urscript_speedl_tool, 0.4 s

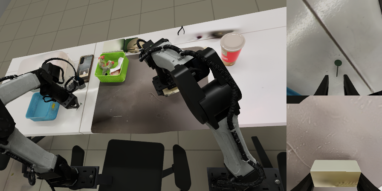R -78 683 371, 1 100 -2, 94 0 33, 68. L -540 690 362, 1 100 -2, 80 -2 -60, 24. Camera 717, -25 86 45, 96 28 0

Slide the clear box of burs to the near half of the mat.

speedl(in_tool([-0.056, -0.110, 0.000, 0.02, 0.00, 0.52]), a=5) # right
rq_move(83) # right
speedl(in_tool([0.000, 0.000, 0.000, 0.00, 0.00, 0.00]), a=5) # left
rq_move(190) # left
